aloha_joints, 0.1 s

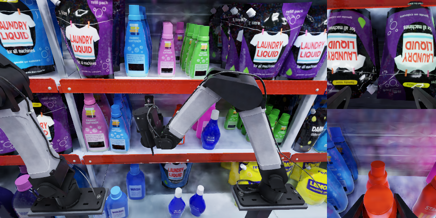R joints 72 119 60 44 70 13, 290 71 140, 99 2 -11, 2 -100 1, 42. L joints 95 94 82 -87 56 -78, 110 588 225, 83 -1 -56, 2 100 0, 92. Camera -326 40 519, 87 -3 -49, -3 -100 1
[1.665, 1.646, 1.433, -1.518, 0.980, -1.360, 1.00, 1.251, 2.073, 1.054, 0.761, 1.213, 0.235, 0.46]

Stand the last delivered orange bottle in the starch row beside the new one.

[1.665, 1.646, 1.433, -1.518, 0.980, -1.360, 1.00, 1.255, 2.063, 1.054, 0.729, 1.177, 0.260, 0.00]
